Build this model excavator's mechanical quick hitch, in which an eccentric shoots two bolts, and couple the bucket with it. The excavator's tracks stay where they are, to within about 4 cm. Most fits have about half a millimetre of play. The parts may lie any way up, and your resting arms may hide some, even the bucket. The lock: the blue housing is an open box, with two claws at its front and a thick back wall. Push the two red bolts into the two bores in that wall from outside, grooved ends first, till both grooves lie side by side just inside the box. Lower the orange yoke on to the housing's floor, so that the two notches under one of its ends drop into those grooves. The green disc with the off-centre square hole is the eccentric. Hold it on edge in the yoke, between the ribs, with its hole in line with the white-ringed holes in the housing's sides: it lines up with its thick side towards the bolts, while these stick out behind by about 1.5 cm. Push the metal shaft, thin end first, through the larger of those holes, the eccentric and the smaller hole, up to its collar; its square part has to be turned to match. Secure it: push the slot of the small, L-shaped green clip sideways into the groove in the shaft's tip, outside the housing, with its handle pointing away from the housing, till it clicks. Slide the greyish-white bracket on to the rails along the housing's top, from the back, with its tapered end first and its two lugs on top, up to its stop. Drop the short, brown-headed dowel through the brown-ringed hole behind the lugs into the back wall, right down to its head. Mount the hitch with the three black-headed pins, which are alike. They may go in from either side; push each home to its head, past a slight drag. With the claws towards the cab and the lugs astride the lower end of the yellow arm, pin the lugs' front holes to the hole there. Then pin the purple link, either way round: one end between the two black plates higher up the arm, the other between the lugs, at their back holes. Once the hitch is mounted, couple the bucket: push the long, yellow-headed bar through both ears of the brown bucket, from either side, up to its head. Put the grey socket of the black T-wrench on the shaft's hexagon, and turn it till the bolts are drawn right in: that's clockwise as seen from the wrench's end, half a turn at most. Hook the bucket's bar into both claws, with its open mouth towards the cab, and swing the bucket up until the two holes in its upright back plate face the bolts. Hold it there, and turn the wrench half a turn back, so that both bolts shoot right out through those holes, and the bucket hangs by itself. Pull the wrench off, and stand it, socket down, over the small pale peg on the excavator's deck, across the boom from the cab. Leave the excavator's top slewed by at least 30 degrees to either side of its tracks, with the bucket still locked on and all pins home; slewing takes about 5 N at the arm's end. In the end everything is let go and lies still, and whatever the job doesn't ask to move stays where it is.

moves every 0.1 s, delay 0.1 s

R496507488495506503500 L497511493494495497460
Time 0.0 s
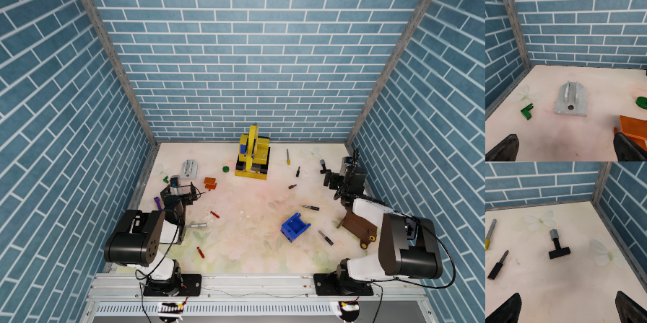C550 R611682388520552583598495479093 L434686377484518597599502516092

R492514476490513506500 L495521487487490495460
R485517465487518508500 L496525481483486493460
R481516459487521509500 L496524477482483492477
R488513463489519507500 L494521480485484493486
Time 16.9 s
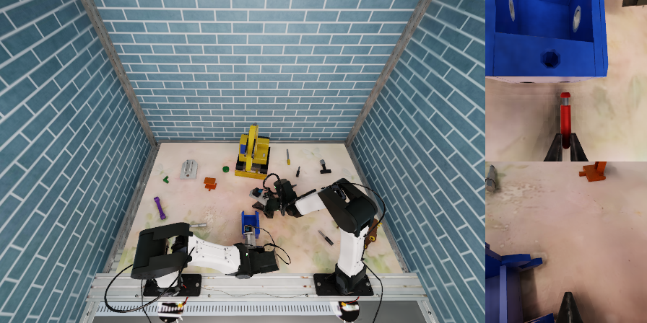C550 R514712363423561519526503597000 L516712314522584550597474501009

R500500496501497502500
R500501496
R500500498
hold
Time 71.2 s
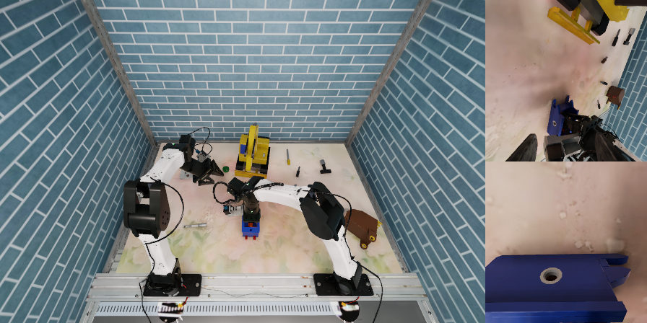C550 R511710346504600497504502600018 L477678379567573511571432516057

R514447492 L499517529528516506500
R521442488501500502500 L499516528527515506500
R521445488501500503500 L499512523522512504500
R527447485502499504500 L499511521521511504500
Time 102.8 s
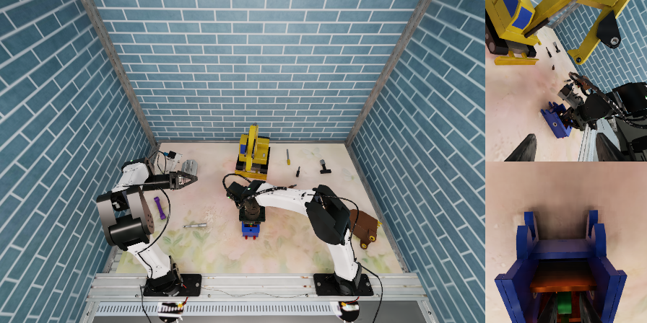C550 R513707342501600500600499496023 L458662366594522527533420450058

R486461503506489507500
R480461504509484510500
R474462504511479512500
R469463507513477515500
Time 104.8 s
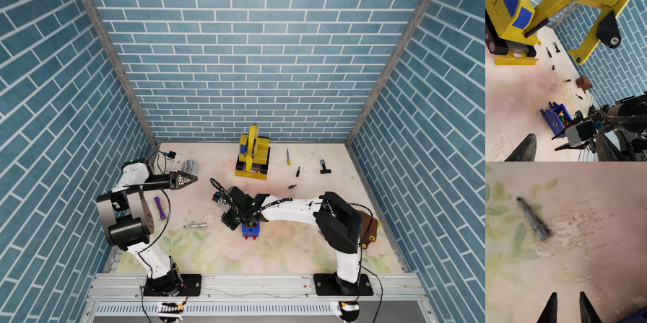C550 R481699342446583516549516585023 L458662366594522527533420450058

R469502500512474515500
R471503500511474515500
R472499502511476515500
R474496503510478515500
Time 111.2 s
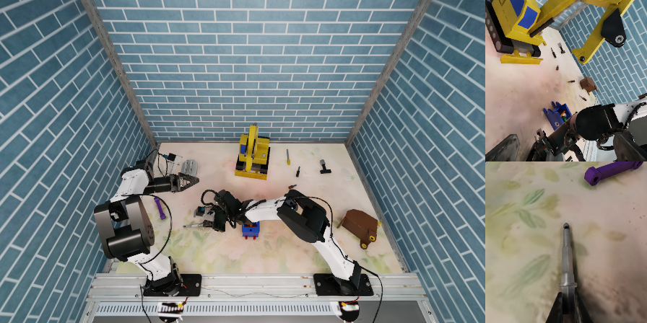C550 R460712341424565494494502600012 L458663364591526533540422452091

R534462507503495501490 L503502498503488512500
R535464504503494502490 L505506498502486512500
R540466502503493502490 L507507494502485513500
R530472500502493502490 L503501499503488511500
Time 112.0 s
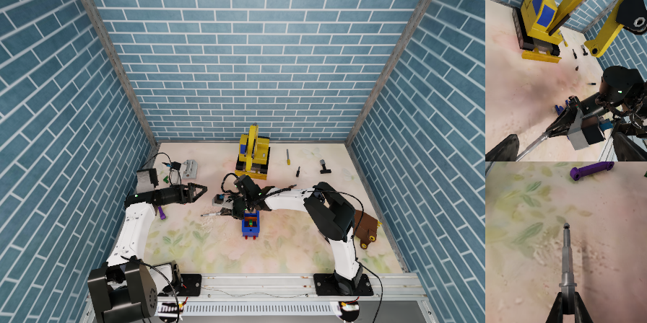C550 R480700349426567495492499600012 L464664355575542550564434460091

R532472498502495504490 L503500503507485510500
R534476496501495503490 L504505503506485510500
R543478495500495503490 L510509498506484511500
R547479500500497503490 L509504499508484511500
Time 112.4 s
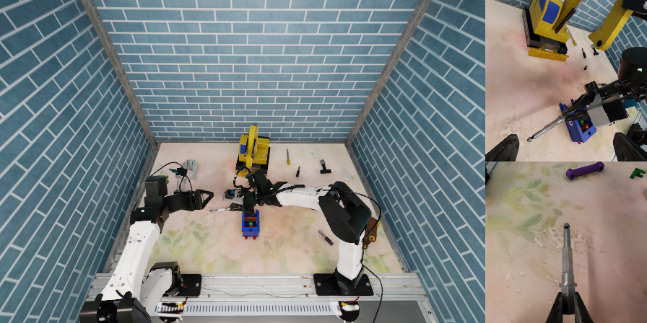C550 R491695352425566496492497600012 L469666351567548557573442463091

R547481502500498503490 L506502503509483510500
R545485501499498503490 L504503506508483508500
R544492499497498502490 L504503507508483507500
R544497497495499501490 L504501508509483506500
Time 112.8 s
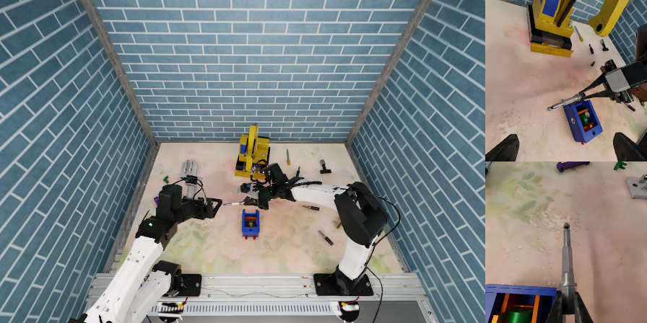C550 R505692357425566499496497600012 L475669346558552562581452465091

R544500497494500501490 L505498508510483505500
R530497492495498502490 L499494511510484503500
R530498490495499503490 L500494511510484502500
R532499489494499503490 L502494510510484501500
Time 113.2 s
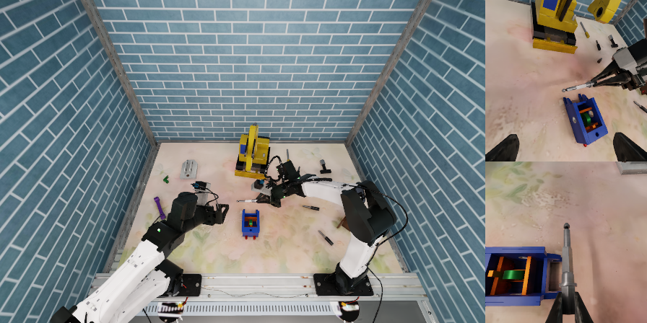C550 R518695361426568500502501600013 L479672344550555567586459469091

R539503489492501503490 L509496506510486502500
R530499491494501503490 L504494508509487500500
R529500487492501504490 L503495509510485500500
R531501484491501504490 L506499507510484500500
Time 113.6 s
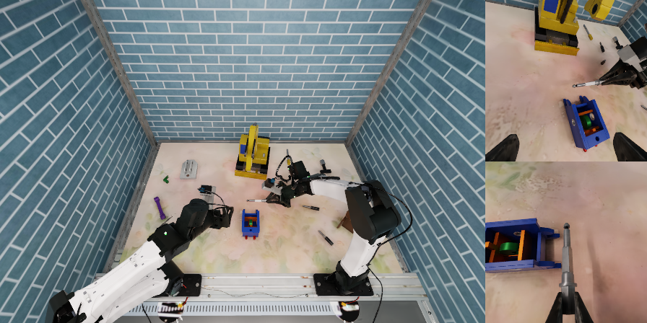C550 R529698363427568501508507599013 L483673342544554572589465471091

R537504482489502505490 L513501503510485500500
R539508476487503506490 L517505500509484501500
R534510468486501507490 L519507499510482502500
R524509464486499508490 L517505499510483501500
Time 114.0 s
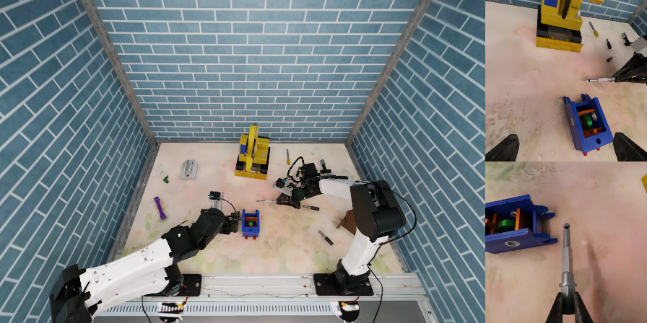C550 R541702362426568501514515598013 L490679339537556574593473475091

R512508458488495510490 L517505500510483501500
R504509453489492511490 L519502500511483500500
R499510450489491512490 L523500499512484499500
R496506456491492511490 L525503496512485500500
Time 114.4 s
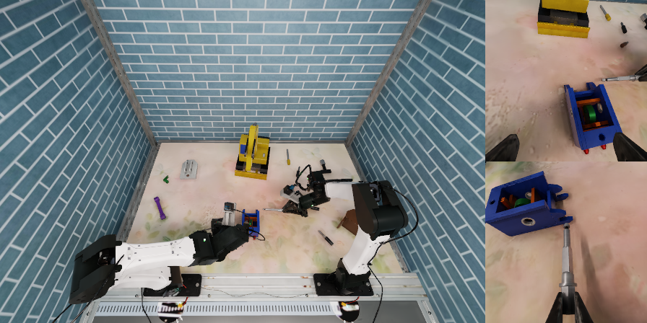C550 R547707353424564493512524596012 L497689334524559577597487480091

R495501465493494510490 L521503496512486500500
R495497471495495509490 L517502497511487501500
R495496476495496508490 L510498499510488500500
R496495481495497507490 L506497500510489500500
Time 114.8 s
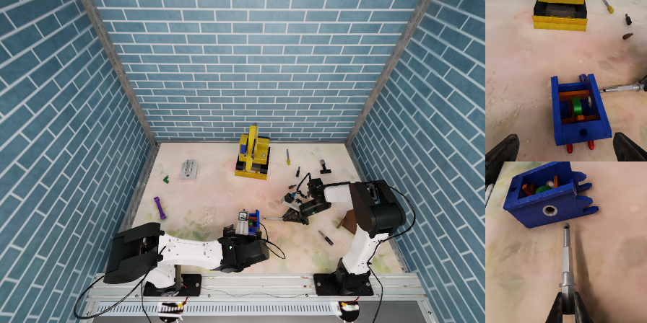C550 R547710346422561487506528596013 L505695331514557581599494486092

R496495484495498506490 L505497500509491500500
R496494485495499506490 L505498500509492501500
R496493485495499505490 L504498500509493501500
R497494486495499505490 L503496500509494500500
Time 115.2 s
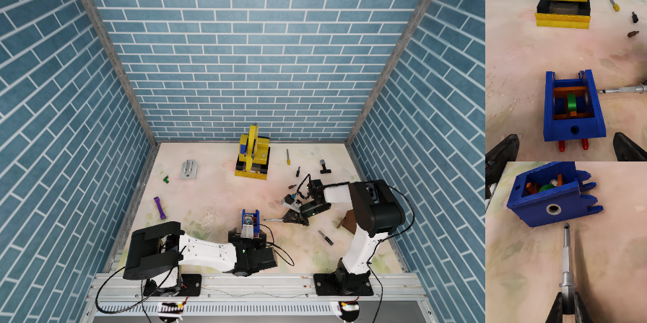C550 R547710345421560486505528596013 L508697330508556582600498492092

R497493486495499505490 L502495501509495500500
R498494488496499504490 L502494501508496500500
R498495491497499503490 L504494501508497500500
R499496495 L505494501508497500500
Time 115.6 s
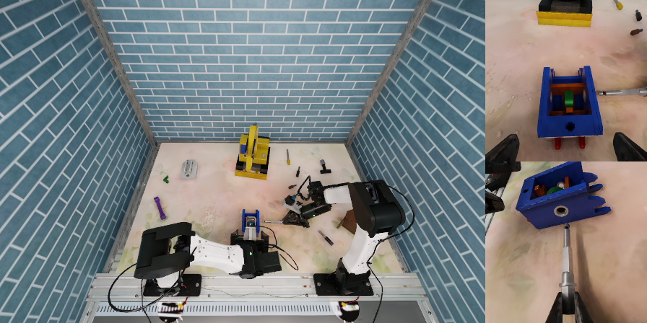C550 R546709343419557483503532595013 L510699329505555583600500495092

R500496498 L503493502508498499500
R500498500 L501492502508498499500
L500491503508498499500
L500491503508498499500
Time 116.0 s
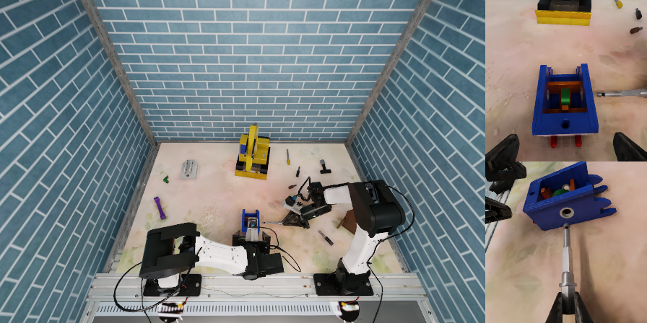C550 R546709341419555482502534594013 L511699328504555583600500495092

R500499502 L500491503508498499500
L500491503508498499500
L500492503507499499500
L500493503505499499500
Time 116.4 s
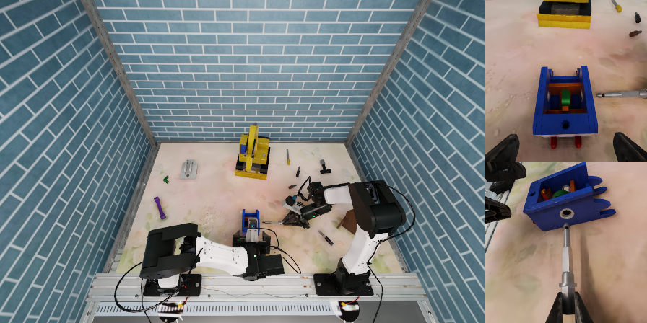C550 R546708342419555482502533594013 L511699328504553585600500496092

L500496503503499499500
L500498501
hold
hold
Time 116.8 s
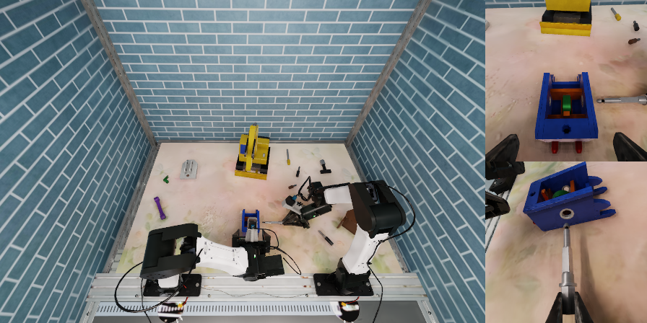C550 R546708342419555482502533594013 L511697329503549587600500497092

hold
hold
L502504504
L503508508
L502513511499500499500
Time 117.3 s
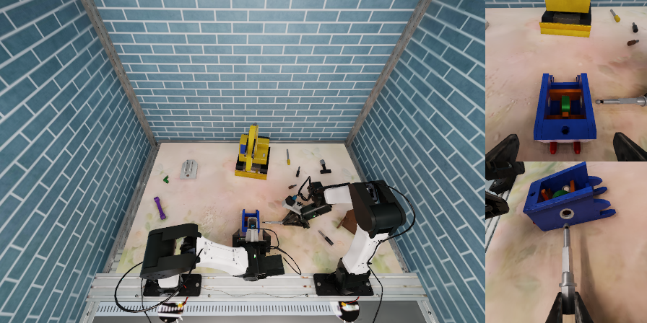C550 R546708342419555482502533594013 L511697329504549587600498497092

L500516512
L497517512
L497514508
L498512506498502502500
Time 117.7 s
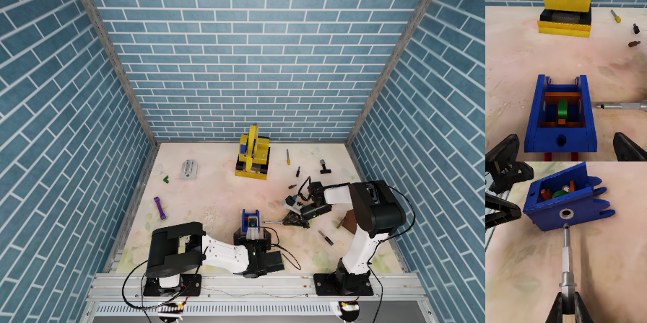C550 R546708342419555483502533595013 L512700332504548587600497498092

L497512505498502502500
L496514506498501503500
L495515506497501503500
L495514506497501504500
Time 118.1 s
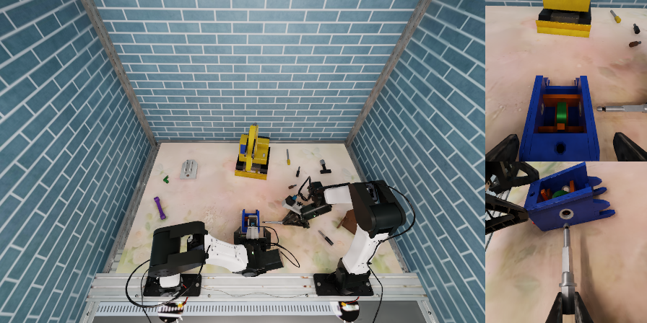C550 R546708342419555483502533595013 L512702334504548588600496497092

L494513505497501503500
L495511503497501503500
L495510501497501503500
L495509500497501503500
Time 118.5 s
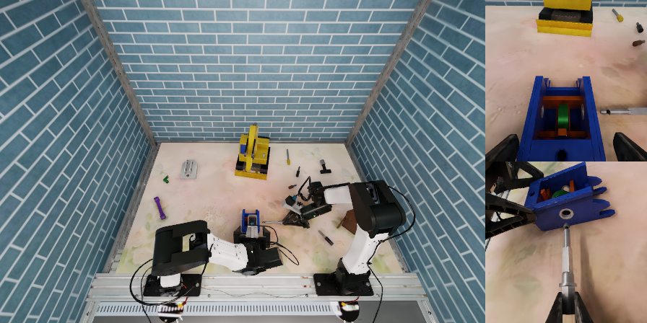C550 R546708342419556483502533595013 L512703335504547588600497497092

L495509500497501503500
L495509500497501503500
L496508500497501503500
L498505500
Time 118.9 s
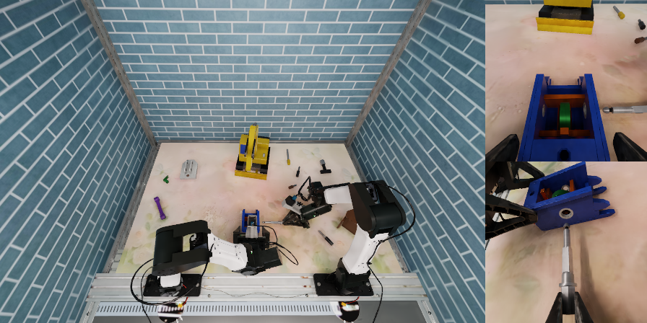C550 R546708342419556483502532595013 L511704335503548587600499497092

L499502500
hold
hold
hold
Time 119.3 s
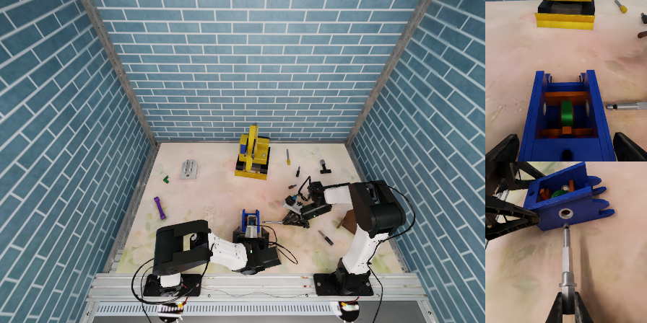C550 R546708342419556483502532595013 L511705335503550587600500496092

hold
hold
L500499500500499499471
L500499500500499499471
L500499500500499499484
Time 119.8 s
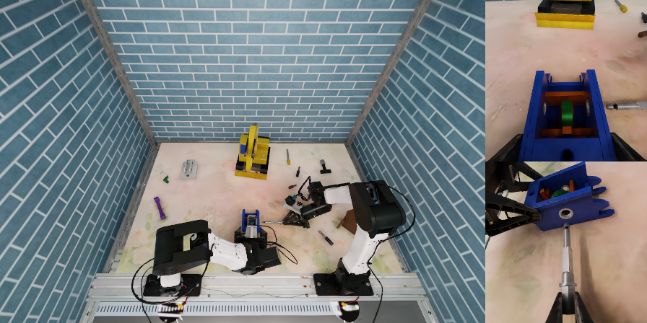C550 R546708342419556483502532595013 L511705335503550586600500496076

L500499500500499500489
L500499500500499499489
L501499500500499499489
R497500500 L500501500499500500490
R494500500500501500490 L500502499
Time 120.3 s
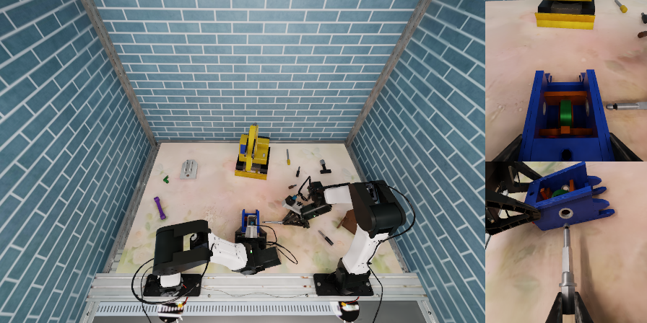C550 R546708342419556483502532595013 L511705335503550586600500496074

R492500501 L500504498498500501490
R492500499 L499506497497501501490
R493500498 L498508497496501502490
R496501496 L498509496496501502490
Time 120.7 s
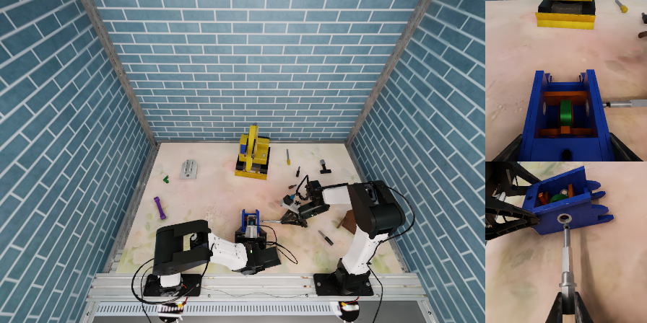C550 R543708343419556483502531595013 L511705335503550586600500496074

R499502496 L498510496496501502490
R500502496 L498510496496501502490
R501502495 L498509496496501502490
R501502495 L498509496496501502490
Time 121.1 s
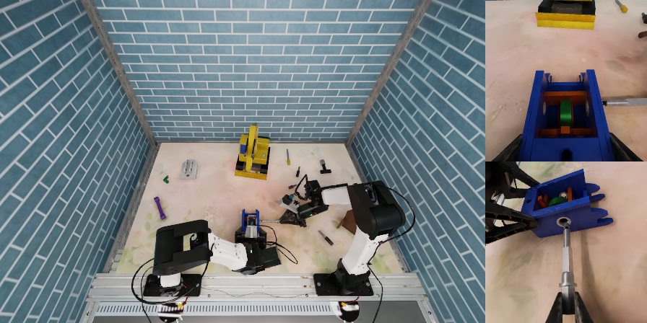C550 R543708343419556484502531595013 L511705335503550586600500496074

R501502496 L498509496496501502490
L498509496496501502490
L497509497496501502490
L497508497497501502490
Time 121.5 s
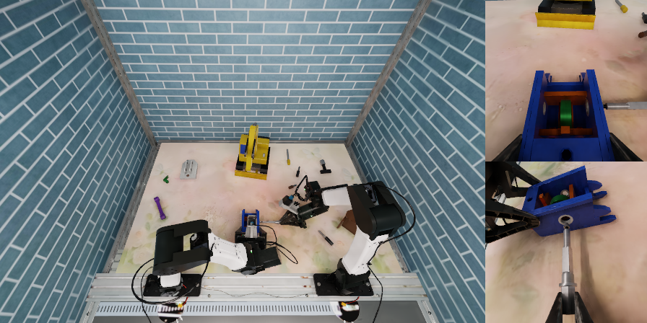C550 R543708342419556484503532595013 L511705335503550586600500496074

L497508497497501502490
L497508497497501502490
L498508497497501502490
L498508497497501502490
L497508497497501502490
L498508497497501502490
L498508497497501502490
L497508497497501502490
R497500501 L497508497497501502490
R494500501 L497508497497501502490
R490499501 L497508497497501502490
R488499502 L498508497497501502490
R488499502 L497508497497501502490
R488500503 L497508497497501502490
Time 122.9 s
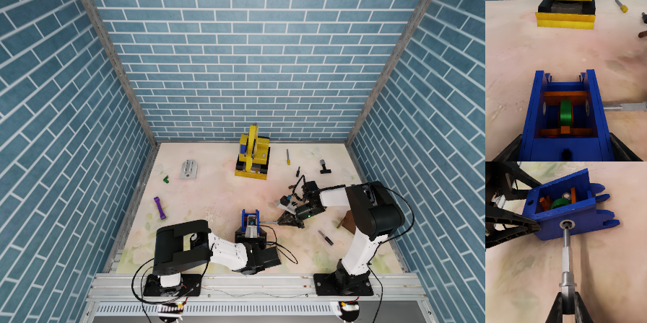C550 R540708342419556483502532595013 L511705335503550586600500496074

R488500503 L497508497497501502490
R488500503 L497508497497501502490
R492499503 L498508497497501502490
R493499503 L498508497497501502490
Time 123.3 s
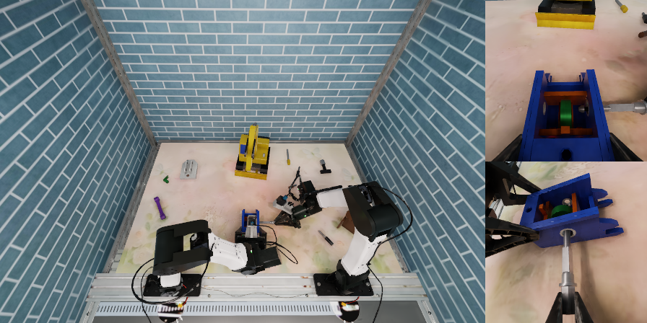C550 R536708342419556482502533594013 L511705335503550586600500496074

R493499503 L497508497497501502490
R491500502 L498508497497501502490
R491500502 L498508497497501502490
R493500502 L498508497497501502490
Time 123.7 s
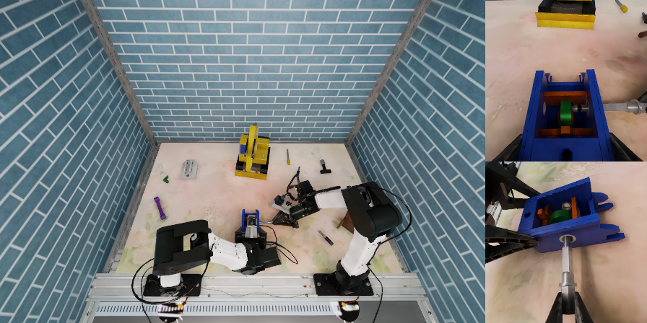C550 R534708342419556483502533594013 L511705335503550586600500497074

R495500503 L497508497497501502490
R497500502 L497508497497501502490
R498500502 L497508497497501502490
R498500502 L497508497497501502490
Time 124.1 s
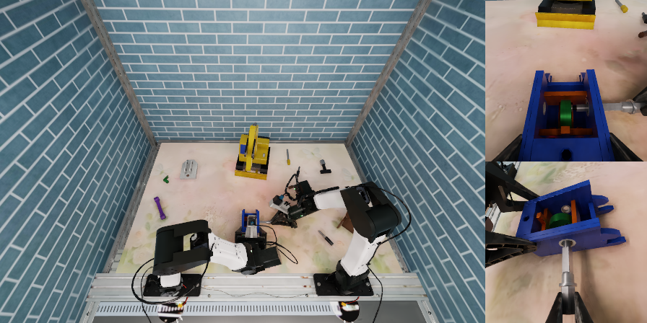C550 R533708342419556483503533594013 L511705335503550586600500497074

R498500502 L498508497497501502490
R498500501 L497508497497501502490
L497508497497501502490
L498508497497501502490
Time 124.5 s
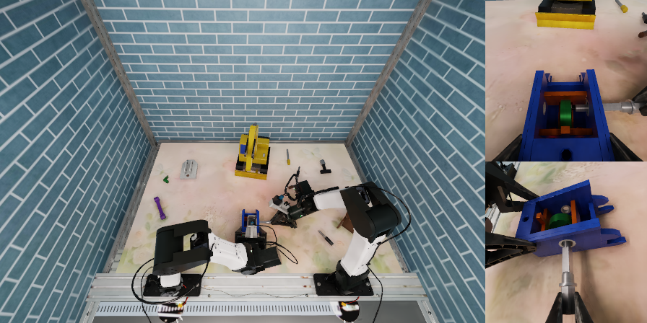C550 R533708342419556483503533594013 L511705335503550586600500497074

L498508497497501502490
L498508497497501502490
L497508497497501502490
L498508497497501502490
L498508497497501502490
L498508497497501502490
R496499501 L497508497497501502490
R492499502 L498508497497501502490
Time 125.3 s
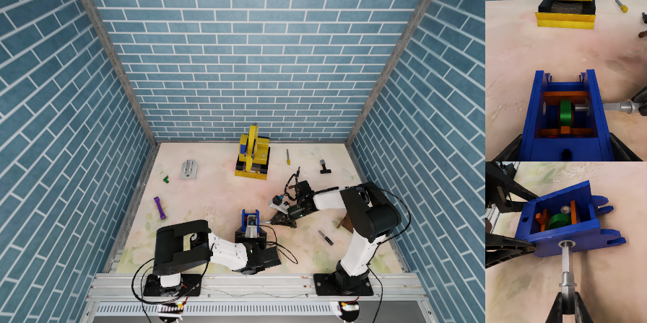C550 R533708342419556483503533594013 L511705335503550586600500497074

R487499503500500501490 L498508497497501502490
R484499503 L498508497497501502490
R483499503498501502490 L498508497497501502490
R483500502496500502490 L498508497497501502490
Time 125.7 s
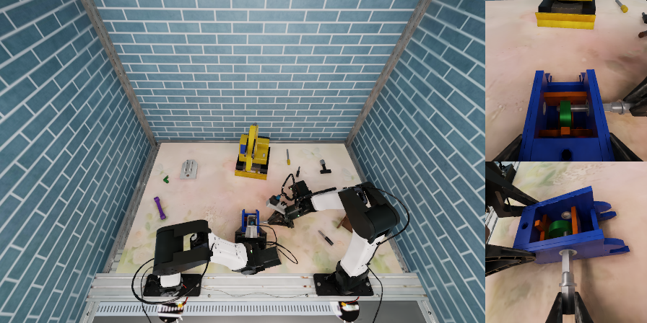C550 R529708342419556483503532595013 L511705335503550586600500497074

R485500502494500502490 L498508497497501502490
R485500502493500502490 L498508497497501502490
R486500503496500502490 L497508497497501502490
R487500504498500502490 L498508497497501502490
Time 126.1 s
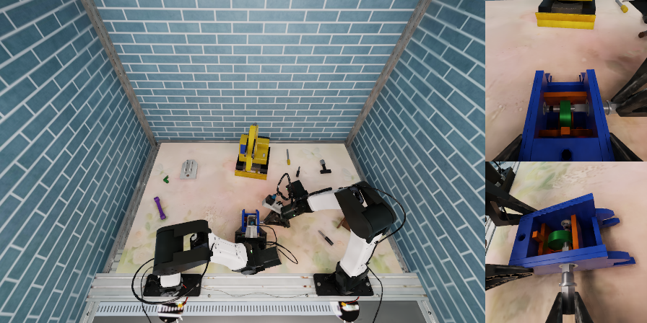C550 R526708342419556482504535594013 L511705335503550586600500497074

R490500504 L498508497497501502490
R489500503501499502490 L498508497497501502490
R487500503503499502490 L498508497497501502490
R487500503503499502490 L498508497497502502490
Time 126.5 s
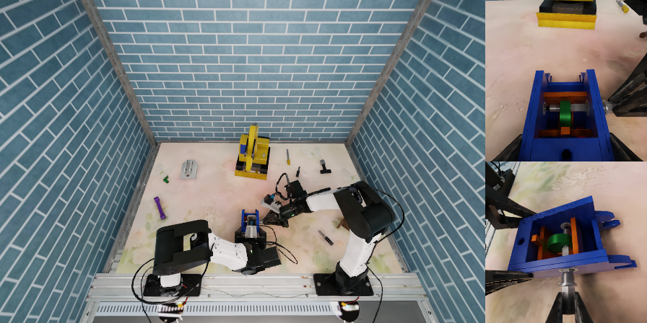C550 R524708342419556482504535594013 L510705335502550587600500497074

R488500502 L500508497497502502490
R489500502 L501508497496503502490
R489500501 L501508497496503502490
R490500501 L502508497496503502490
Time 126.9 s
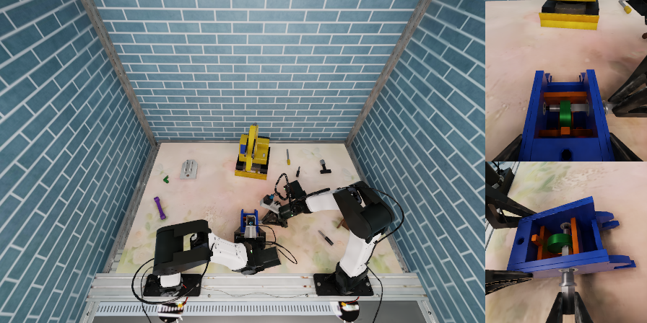C550 R524708342419556483503533594012 L510705335501550587600500498074

R490500501 L502508497496503502490
R490500501 L502508497496503502490
R490500501 L502508497496503502490
R490500501 L502508497496503502490
R490500501 L502508497496503501490
R490500501 L502508497496503501490
R490500501 L502508497496503501490
R490500501 L502508497496503502490
R491500501 L502508497496503502490
R491500501 L502508497496503502490
R493500501 L502508497496503502490
R495500500500498502490 L502508497496503502490
R497501500499497502490 L502508497496503502490
R500501500499497503490 L503508497496503502490
R500501499495497502490 L502508497496503502490
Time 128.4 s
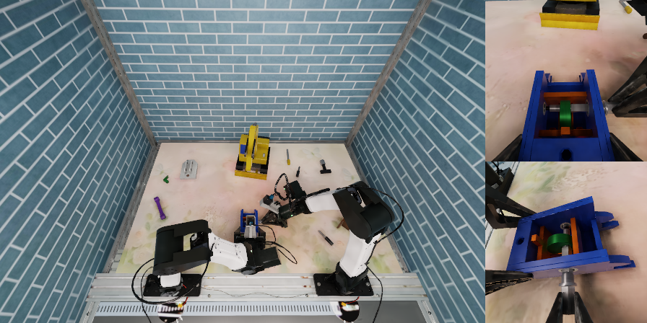C550 R523708343419556483503533594012 L509705335501550587600500499074

R501501499491497502490 L502508497496503502490
R499500500486498502490 L503508497496503502490
R498501499483499502490 L503508497496503502490
R497501499490499502490 L503508497496503502490
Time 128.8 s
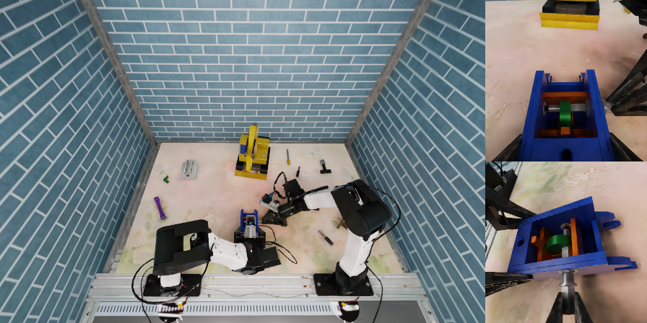C550 R523708343419555478502538592012 L509705335501550587600500499074

R497501500496499502490 L502508497496503502490
R497500502507500502490 L503508497496503502490
R497500504515500502490 L503508497496503502490
R498500503521500502490 L502508497496503502490
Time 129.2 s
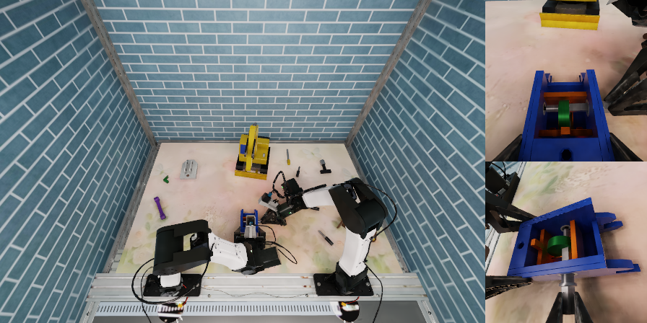C550 R522708343419554478501539592012 L509705335501550587600500499074

R497498504524500501490 L502508497496503502490
R497499503518500501490 L502508497496503502490
R496499501512500501490 L502508497496503502490
R496500500501499501490 L503508497496503502490
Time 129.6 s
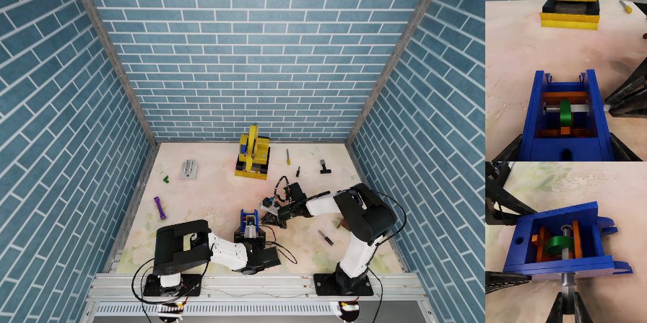C550 R522708343419557489501521598012 L509705335501550587600500499074

R495500499494499500490 L502508497496503502490
R494500500490499500490 L503508497496503502490
R493500500487499501490 L503508497496503502490
R493500500488499502490 L503508497496503502490
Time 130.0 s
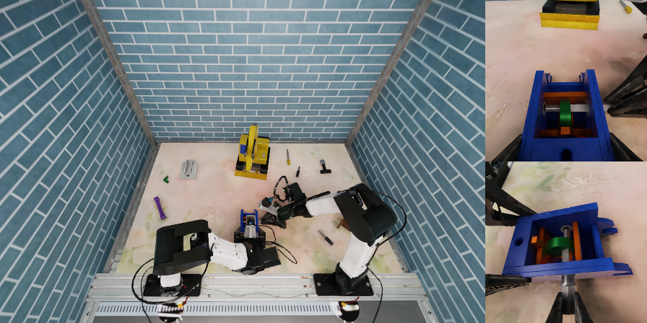C550 R522708343419558488502523597012 L509705335501550587600500499074

R492500501490499502490 L503508497496503502490
R493500501493500502490 L503508496496503502490
R493500501494500502490 L503508496496504502490
R493500501495500502490 L503508497496504502490
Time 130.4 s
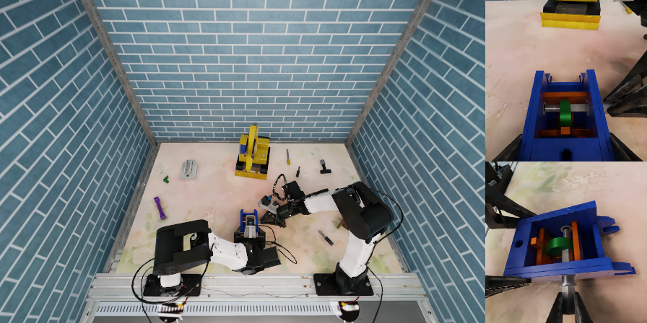C550 R522708343419557484501529596012 L509705335501550587600500499074

R493500501495500502490 L503508496496504502490
R493500501495500502490 L503508497496504502490
R493500501495500502490 L503508496496504502490
R493500501496500502490 L503508496496504502490
R494500501497500502490 L503508497496504502490
R494500501 L504508496496504502490
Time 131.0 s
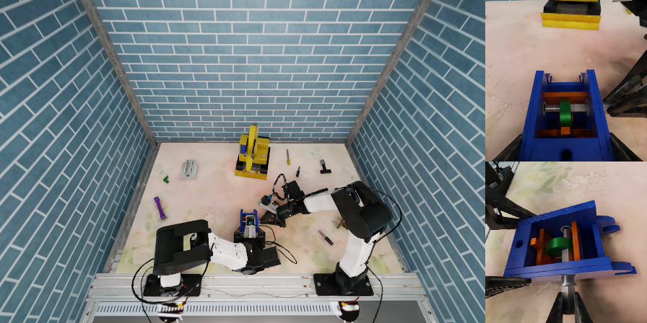C550 R522708343419556483501530595012 L509705335501550587600500499074

R494500501 L504508496496504502490
R494500501 L504508496496504502490
R494500501 L504508496496504502490
R494500501 L504508496496504501490
R496500501498499502490 L504508496496504502490
R498500500498499502490 L504508496496504502490
R500500500497498502490 L504508496496504502490
R502500500497498502490 L504508496496504502490
R502500500495498502490 L504508496496504502490
R502500499494499502490 L504508496496504502490
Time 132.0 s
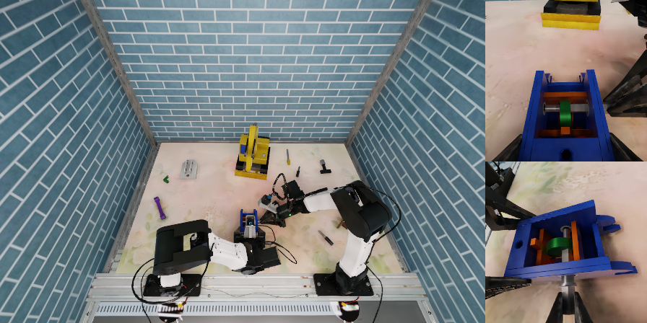C550 R522708343419556482501532595012 L509705335501550587600500499074

R500500499492498502490 L504508497496504502490
R497500498491498502490 L504508496496504502490
R496500500495499502490 L504508496496504502490
R496500502501499501490 L504508496496504502490
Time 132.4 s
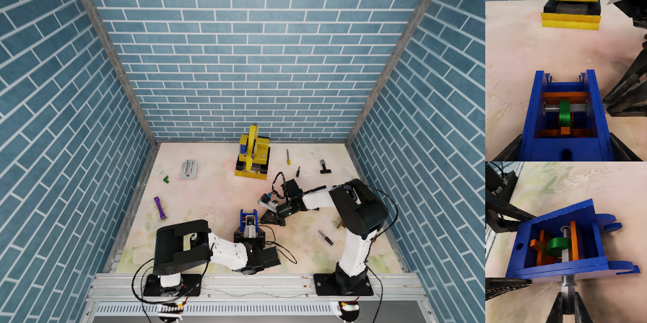C550 R521708343419555478501538592012 L509705335501550587600500499074

R495500502509499501490 L504508496496504502490
R495499503515499502490 L504508496496504502490
R494500501515499501490 L504508496496504502490
R497500499512500500490 L504508496496504502490
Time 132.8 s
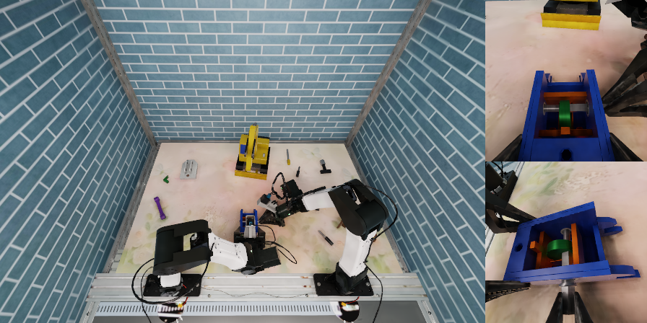C550 R521708343419555481500533594012 L509705335501550587600500499074

R495500499504499500490 L504508497496504502490
R496500498498499500490 L504508496496504501490
R495500499496499500490 L504508496496504501490
R495500500495499500490 L504508496496504502490
